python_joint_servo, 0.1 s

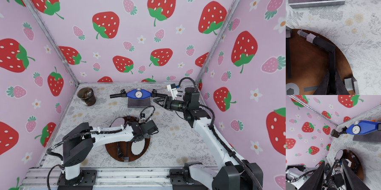R joints 5 71 53 -9 -56 37, 327 -138 282, 43 87 -26, 35 -42 -84, 40. L joints -64 115 78 -35 -24 -55, 252 -56 55, 49 -8 -87, -10 -99 4, 13. Camera -51 -57 802, 63 0 -77, -1 -100 0
right.servo_j([0.088, 1.236, 0.926, -0.153, -0.972, 0.649])
right.gripper.move(0.040)
left.servo_j([-1.111, 2.008, 1.369, -0.611, -0.422, -0.957])
left.gripper.move(0.013)

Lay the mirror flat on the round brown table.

left.servo_j([-1.106, 2.018, 1.366, -0.635, -0.432, -0.959])
left.gripper.move(0.000)
